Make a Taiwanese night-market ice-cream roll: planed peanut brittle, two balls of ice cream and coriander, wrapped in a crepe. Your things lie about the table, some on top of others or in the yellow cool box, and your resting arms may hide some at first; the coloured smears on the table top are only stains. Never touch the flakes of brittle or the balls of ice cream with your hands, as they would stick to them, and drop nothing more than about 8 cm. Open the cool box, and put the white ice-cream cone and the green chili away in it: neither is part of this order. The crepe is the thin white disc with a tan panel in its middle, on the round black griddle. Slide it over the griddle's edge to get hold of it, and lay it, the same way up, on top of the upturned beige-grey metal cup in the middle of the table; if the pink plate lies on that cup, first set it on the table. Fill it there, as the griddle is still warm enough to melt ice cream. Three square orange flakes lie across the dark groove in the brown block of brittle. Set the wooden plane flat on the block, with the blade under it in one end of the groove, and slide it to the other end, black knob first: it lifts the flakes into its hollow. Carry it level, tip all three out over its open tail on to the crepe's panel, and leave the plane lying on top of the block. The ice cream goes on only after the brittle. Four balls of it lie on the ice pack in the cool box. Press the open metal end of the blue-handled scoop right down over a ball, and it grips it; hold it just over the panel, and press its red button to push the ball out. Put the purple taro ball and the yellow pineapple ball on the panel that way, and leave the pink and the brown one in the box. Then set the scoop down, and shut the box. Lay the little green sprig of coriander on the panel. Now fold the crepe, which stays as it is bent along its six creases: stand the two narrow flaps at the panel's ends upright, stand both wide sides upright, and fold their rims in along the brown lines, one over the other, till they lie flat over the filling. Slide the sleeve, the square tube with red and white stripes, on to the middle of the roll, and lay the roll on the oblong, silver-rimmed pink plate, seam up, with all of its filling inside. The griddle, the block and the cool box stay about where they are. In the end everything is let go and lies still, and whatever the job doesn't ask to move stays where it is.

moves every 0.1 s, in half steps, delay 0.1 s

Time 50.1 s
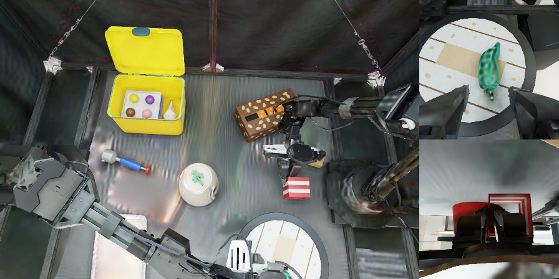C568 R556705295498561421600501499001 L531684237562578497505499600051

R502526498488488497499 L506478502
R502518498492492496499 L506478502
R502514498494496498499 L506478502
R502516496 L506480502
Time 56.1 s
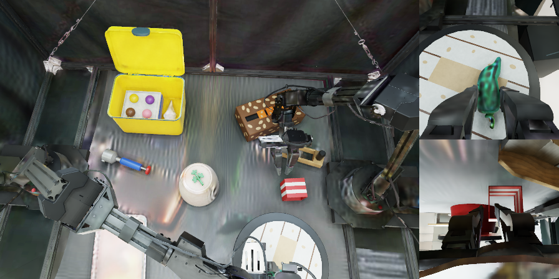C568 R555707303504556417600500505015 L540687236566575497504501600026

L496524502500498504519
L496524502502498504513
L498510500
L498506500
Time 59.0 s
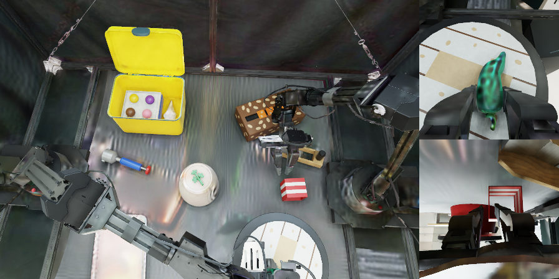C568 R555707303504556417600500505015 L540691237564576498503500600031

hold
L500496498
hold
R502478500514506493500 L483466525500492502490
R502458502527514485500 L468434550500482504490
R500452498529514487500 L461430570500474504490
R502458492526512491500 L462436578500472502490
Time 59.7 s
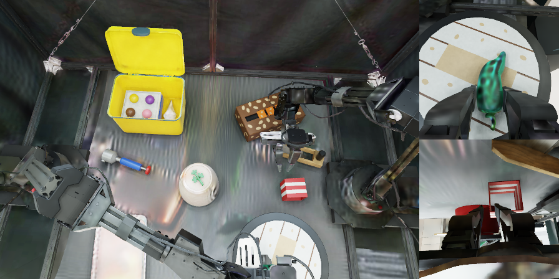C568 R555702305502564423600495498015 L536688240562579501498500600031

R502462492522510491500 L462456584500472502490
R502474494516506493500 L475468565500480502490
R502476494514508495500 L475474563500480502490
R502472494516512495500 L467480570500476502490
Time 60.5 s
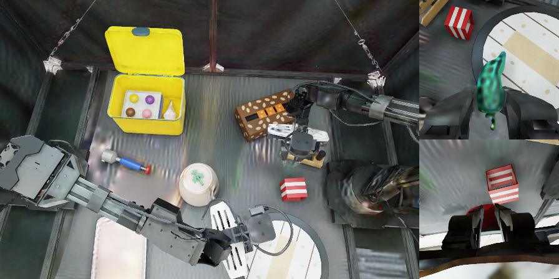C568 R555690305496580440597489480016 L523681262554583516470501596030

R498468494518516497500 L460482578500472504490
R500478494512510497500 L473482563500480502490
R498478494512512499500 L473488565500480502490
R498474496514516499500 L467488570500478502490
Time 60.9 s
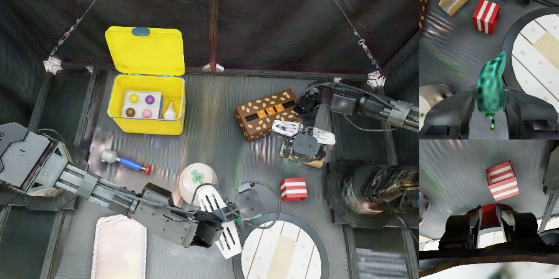C568 R555684305492585448595490469020 L516680272549584522458500591030

R496466494516518501500 L460486578498474504490
R498476494510512502500 L471488563500480502490
R496476494510512502500 L469490566500478502490
R496472494512518501500 L465492566498476504490
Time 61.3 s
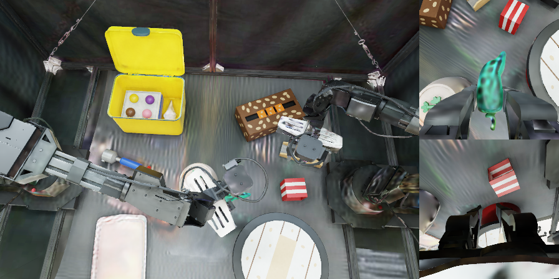C568 R556679304487589457591494458020 L510679283544586527446501584030

R496464492514520503500 L458490576498474504490
R494474492510512504500 L471492563500478502490
R494472490508514506500 L469494564498478504490
R493466486508518506500 L463496566498476504490
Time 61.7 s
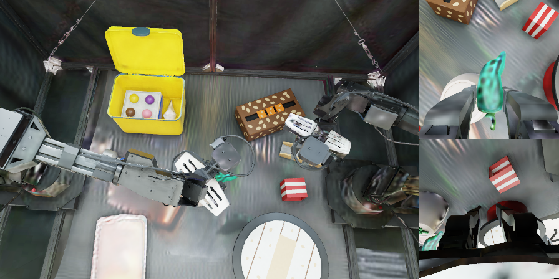C568 R556673303481592465585498448020 L504678293538587531436501576030

R495458482510520508500 L458494576496474504490
R493468486508514506500 L469494564498478502490
R495468474506514508505 L469496562498478504490
R498464462504518508505 L463496566498476504490
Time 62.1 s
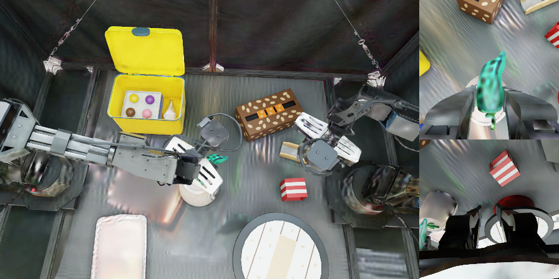C568 R557667300474593473578503437020 L497677303532589534426501567030

R502460450504520510500 L458496574496474506490
R500472460504512506500 L467498564498478504490
R504484452500510502500 L467500562498478504490
R507490440494510500500 L463500564496476504490
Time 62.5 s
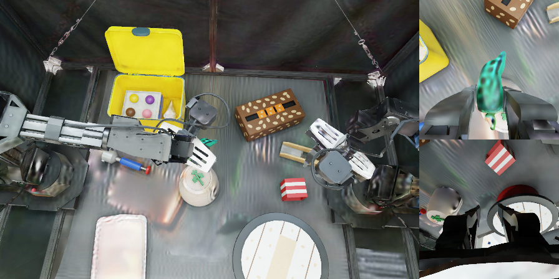C568 R559661293467592479569508429024 L491676314525590535418501557030

R510490423492510498500 L456498574496474504490
R507496442494506498500 L467498564498478504490
R507502440494504494505 L465500562496478504490
R511506435492506490505 L463500562496476504490
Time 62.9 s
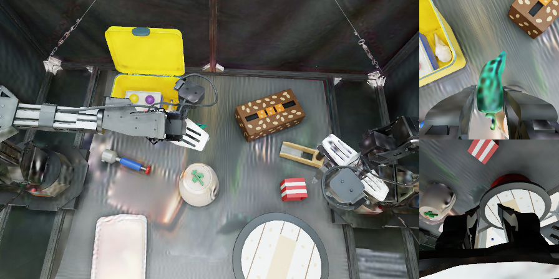C568 R562658282466591478564505423025 L484675324519592535411501546030

R514508419489504488500 L456500574496472504490
R509508439492502492500 L467500562498478504490
R507506440494502490500 L465502560496478504490
R509506433493508488500 L461502564494476502490
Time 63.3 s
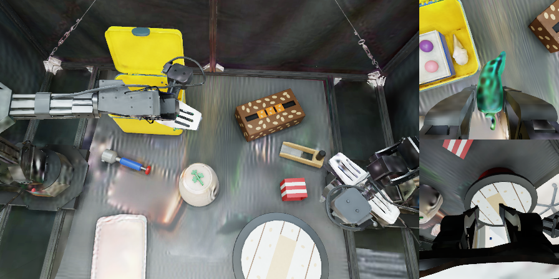C568 R565658271469592474560497420028 L478675334513593535406501533030

R512506417493506484500 L454502574494474504490
R505502436496502490500 L463502562496478504490
R503504438498506490505 L465506560496480504490
R505506432497512486505 L463512560496478504490
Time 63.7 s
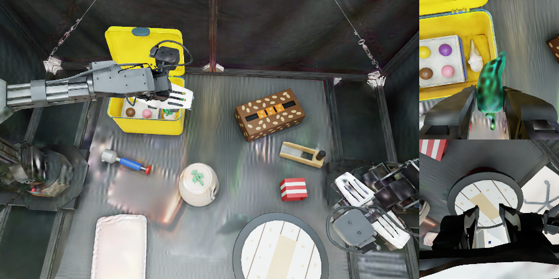C568 R568659261475593472554489417029 L472674344508594533402501519030

R510510415497512484500 L455514572494474504490
R505506436500506490500 L463510560496480504490
R503518436503512488500 L478536537498490502490
R505530432507522482500 L491560518
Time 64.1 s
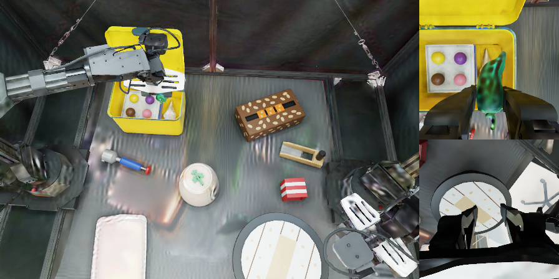C568 R571661250482594473545483412033 L465676354504595531400502507030

R505528442507516486500 L498556510
R502534456509518488500 L496564508
R496544468511526487500 L496576508498498506490
R495552474515532487500 L496590508498498506490
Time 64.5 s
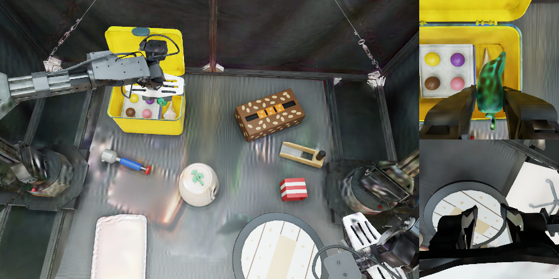C568 R573667243488597480529484406033 L465683354505595531400503508030

R495554482515532487500 L496590508500498506490
R495538488510518494500 L496566508500498506490
R498536492510516496500 L496558508500498506490
R498538494512518495500 L496558506500498506490
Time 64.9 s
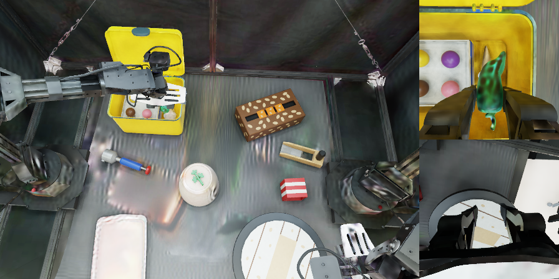C568 R572674241492599488510489401033 L465694354505595531400503507030

R500540494512518493500 L496560506500500506490
R500530494510512496500 L496548504
R500530494508508498500 L496534504
R500530494508508498500 L494524504498500506490
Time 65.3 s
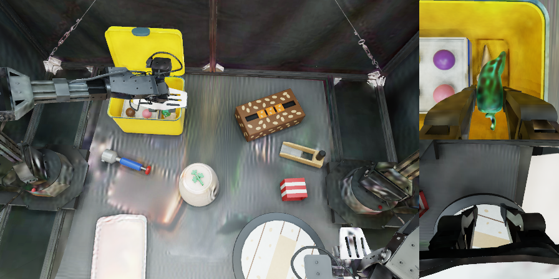C568 R572679241495600494498494400033 L466700355505595531400503507030

R500528496506506498500 L494520504498500506490
R500526494506506498500 L494518504
R500526496506506500500 L494518504
R500526496506504500500 L494518504
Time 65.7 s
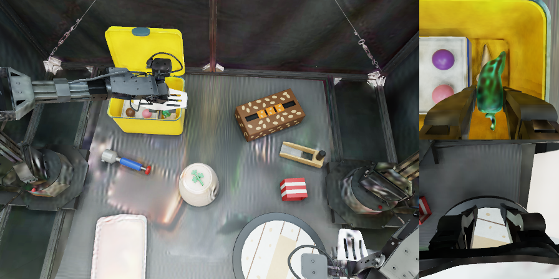C568 R572682241496600498491497400033 L466700355505595531400503507030

R500526494506504500500 L494518504500500506490
R500520494 L494518504500500506490
R500514494 L496514504
R500508494 L496510504
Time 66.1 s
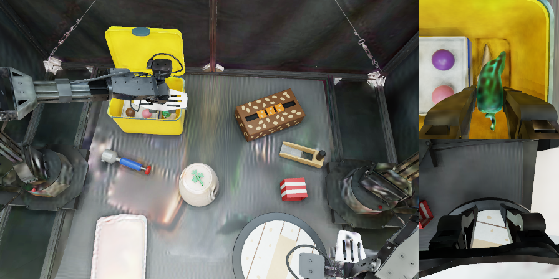C568 R572685241497600500487499401033 L465701355504595531400502507030

R500508496 L496510504
R500506498 L496510504
R500506498 L496510504
R500504496 L496510504
R500504496 L496510504
R500504496 L496510504
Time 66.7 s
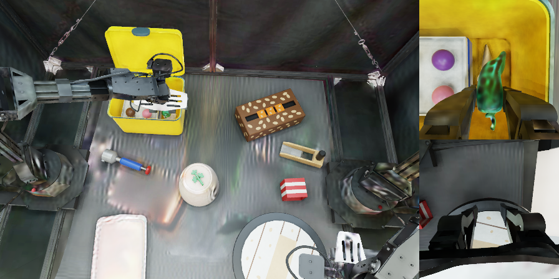C568 R572685241497600500488500401033 L465701355504595531400501507030

R500504496 L498508502
R500504496 L498504502
hold
hold
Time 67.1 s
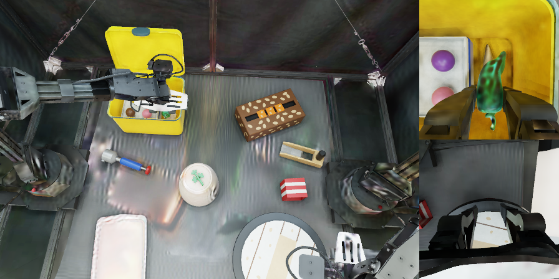C568 R572686241497600501488500401033 L465702355502595531400500507030

hold
hold
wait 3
R500516500 L500500500500498500514
R500534500 L500500500500498500510
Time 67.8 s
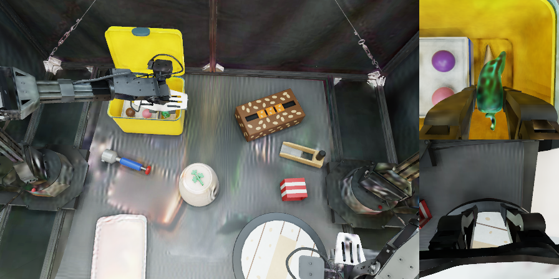C568 R572686240496600501489500401033 L465703355502595531400500507031

R502536502 L500470500500500500507
R500530502 L502440500
R500520502 L506422502
R502512502 L510408504
